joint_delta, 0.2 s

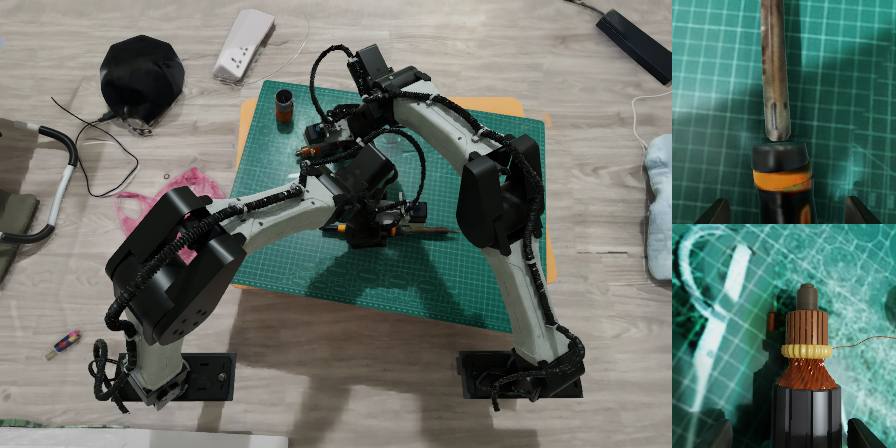R joints 28 149 128 -51 -29 -81, 462 27 30, 1 56 -83, 91 33 24, 61. L joints -47 121 78 -25 22 42, 272 -73 31, -2 -52 -86, -100 6 -1, 61. Camera 49 29 729, 32 -1 -95, -1 -100 1

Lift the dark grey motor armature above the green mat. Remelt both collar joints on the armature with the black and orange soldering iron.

R504504498524510518499 L499502486514485483499
